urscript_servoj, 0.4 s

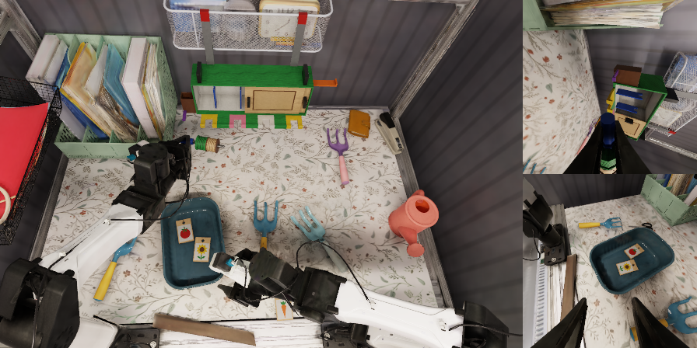R joints 65 71 42 -10 -3 -3, 139 31 161, 26 73 -63, 94 -34 -1, 56. L joints -20 92 57 16 -5 -94, 468 144 217, 91 -25 -34, 35 -3 94, 16. Camera 12 -1 908, 46 -7 -89, -4 -100 5
servoj([1.1329, 1.2363, 0.7315, -0.1783, -0.0597, -0.0489]) # right
rq_move(102) # right
servoj([-0.3563, 1.6083, 0.9927, 0.2788, -0.0942, -1.6352]) # left
rq_move(213) # left

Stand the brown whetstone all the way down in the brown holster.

servoj([1.3069, 1.3034, 0.8111, -0.4113, 0.0316, 0.0415]) # right
rq_move(101) # right
servoj([-0.4519, 1.7021, 0.9928, 0.5742, -0.3862, -1.6208]) # left
rq_move(255) # left
